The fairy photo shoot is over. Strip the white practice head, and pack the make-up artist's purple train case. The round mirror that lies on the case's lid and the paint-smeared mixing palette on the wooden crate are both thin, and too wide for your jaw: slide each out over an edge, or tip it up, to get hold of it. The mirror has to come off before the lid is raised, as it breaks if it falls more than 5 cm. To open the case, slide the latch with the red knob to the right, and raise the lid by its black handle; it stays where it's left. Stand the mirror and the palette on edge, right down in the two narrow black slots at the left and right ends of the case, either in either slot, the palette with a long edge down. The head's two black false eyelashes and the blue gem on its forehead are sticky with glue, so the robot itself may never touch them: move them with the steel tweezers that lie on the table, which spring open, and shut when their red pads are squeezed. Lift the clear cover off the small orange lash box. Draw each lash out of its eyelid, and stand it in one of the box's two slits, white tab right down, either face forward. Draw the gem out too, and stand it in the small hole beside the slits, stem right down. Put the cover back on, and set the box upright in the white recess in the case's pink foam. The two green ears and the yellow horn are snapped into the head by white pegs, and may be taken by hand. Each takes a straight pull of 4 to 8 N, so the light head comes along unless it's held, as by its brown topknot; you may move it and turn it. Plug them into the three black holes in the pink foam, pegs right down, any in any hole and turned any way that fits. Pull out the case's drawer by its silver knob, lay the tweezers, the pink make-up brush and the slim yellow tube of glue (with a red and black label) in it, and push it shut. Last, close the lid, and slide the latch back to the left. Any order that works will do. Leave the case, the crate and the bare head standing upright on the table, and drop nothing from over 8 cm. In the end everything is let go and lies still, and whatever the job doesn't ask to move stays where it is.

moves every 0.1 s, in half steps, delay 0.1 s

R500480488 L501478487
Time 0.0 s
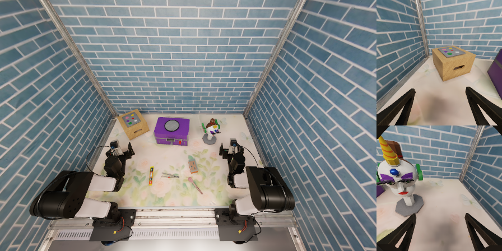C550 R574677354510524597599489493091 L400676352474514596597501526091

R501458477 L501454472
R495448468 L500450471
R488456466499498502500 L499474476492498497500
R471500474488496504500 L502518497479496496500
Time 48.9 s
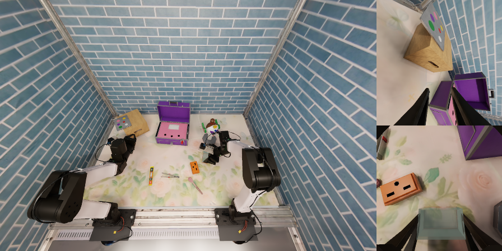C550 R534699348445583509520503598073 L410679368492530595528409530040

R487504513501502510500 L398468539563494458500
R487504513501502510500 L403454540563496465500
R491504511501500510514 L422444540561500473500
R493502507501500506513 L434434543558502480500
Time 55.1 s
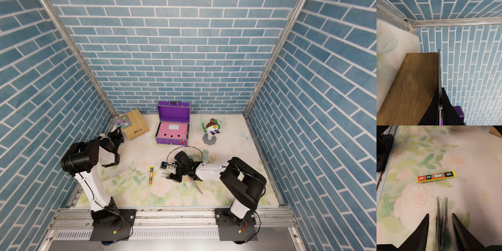C550 R475696318431572504510504599042 L385678389489497599500400497004

hold
hold
hold
hold
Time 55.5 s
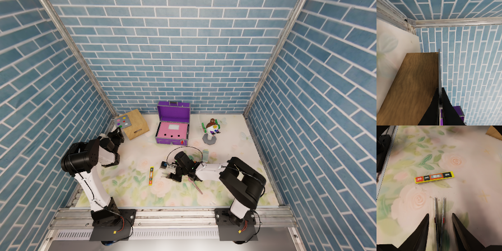C550 R474696319431572506511503599042 L385678389489497599500400497004

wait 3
R501508498
R502516497498502499500
R502522497
R500520500
R498512503
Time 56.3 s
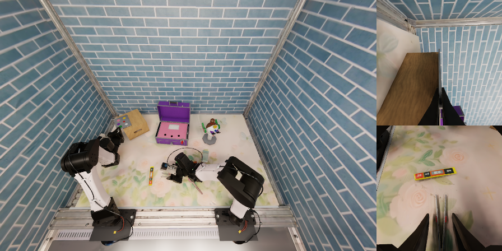C550 R475699318432573505512504599042 L385678389489497599500400497004

R496508507
R496508507
R497510505
R497506505
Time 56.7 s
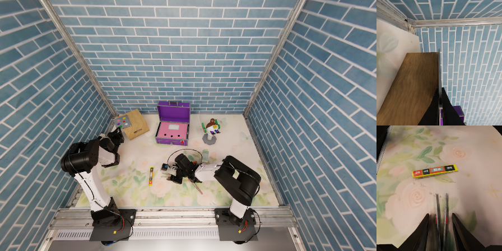C550 R475702318432573505512504599042 L385678389489497599500400497004

R497500505
hold
hold
hold
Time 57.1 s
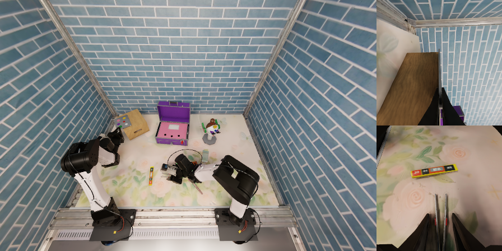C550 R475702318431572505512504599042 L385678389489497599500400497004

hold
R499500502500502500477
R500500500500502500477
R500500500500500500487
hold
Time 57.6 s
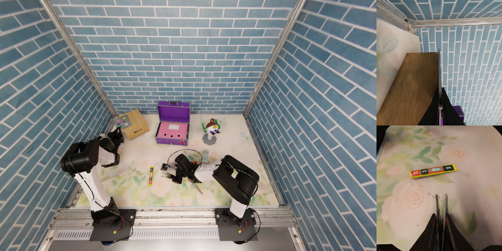C550 R475702318431572506513504599021 L385678389489497599500400497004

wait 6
R500472500 L500468488
R500444500 L501436477
R515418507501506498500 L518416471498502511497
R525396521502512501500 L532404476499502521497
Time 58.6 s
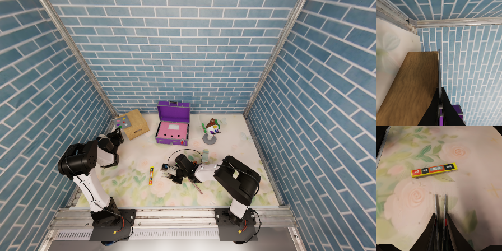C550 R476701318432573505513505599020 L386675386489499599499400499004

R554394542503524499500 L566424486490508541496
R583408556499536494500 L596454491478512560496
R610426566494546491500 L616476497470514576497
R618434564492550490500 L618484495467516588496
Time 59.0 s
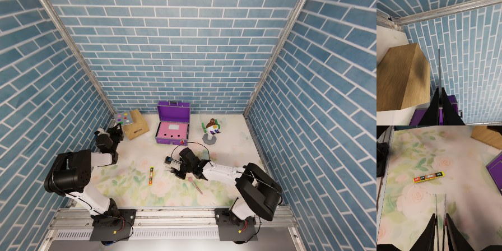C550 R484686322433573514523503597020 L397662384495500600518402501004

R619438563492550490500 L610488495470516595497
R620438561492550490500 L604482498474516600497
R619436563494552491500 L602474501480518601497
R622434562494552491500 L600470503483522601497
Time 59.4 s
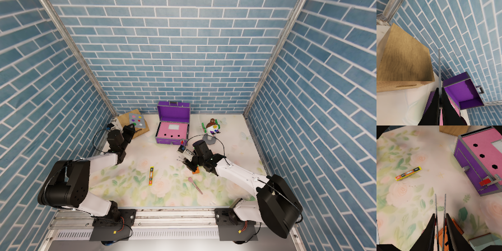C550 R505677333443577529550504587020 L420662381507518598563423510004

R623436560493552493500 L597470501487524601497
R624438559494550494500 L593474500490526601497
R625440557494550494500 L594478499493528600497
R624440554494550494500 L594480499494530598497
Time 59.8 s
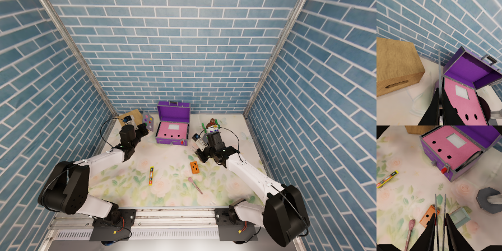C550 R522671342453579539569505572020 L436661380513528595589454501004

R624438554494550494500 L572486503497524582497
R624442554494552494500 L548500507498516565497
R626454555492552495500 L518526509498506544497
R627464554490552493500 L500538512499500528496
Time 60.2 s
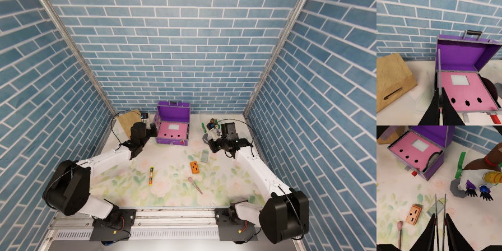C550 R544661352469581549587504549020 L449660379516537592599492486004

R595476540491540496500 L496520514502498516497
R561482527495528497500 L495504511505498508497
R524492518497514498500 L498492511507498504497
R506498520498508499500 L498486511508498503497
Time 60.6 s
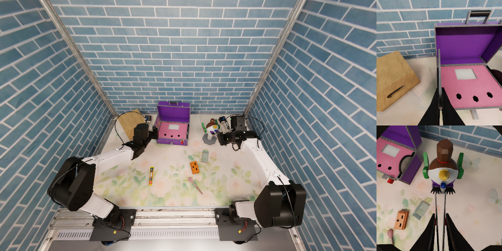C550 R556660357478584550594504534020 L448665379514540591599497486004

R504492519 L498486511506498502497
R503486514 L498486511507496500497
R502476511507504500500 L501488510507498500497
R502472511509502501500 L501490510
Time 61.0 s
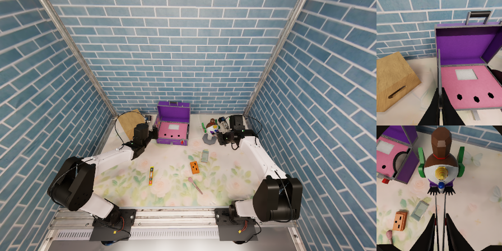C550 R556663358480586548594504532020 L448664379513538591599498486004

R502472511509502501500 L500492507
R502472511509502501500 L501494503
R503474509507502500500 L502494501
R503478507507502500500 L502496501
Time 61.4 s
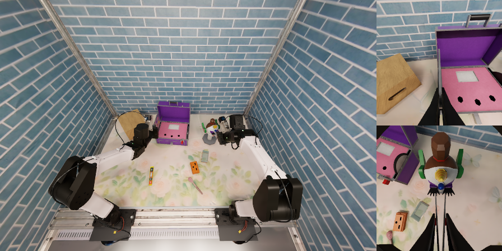C550 R556662359480585549595504532020 L448664380513537592599499486004

R502486504 L502496501
R503492499
R501492498 L502496501
R501494498 L502496501
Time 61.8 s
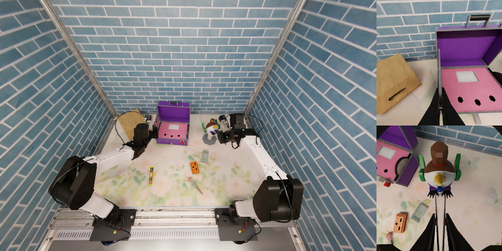C550 R556660360480584550595504532020 L448663380513537592599499487004

hold
hold
R500504500
R500504500
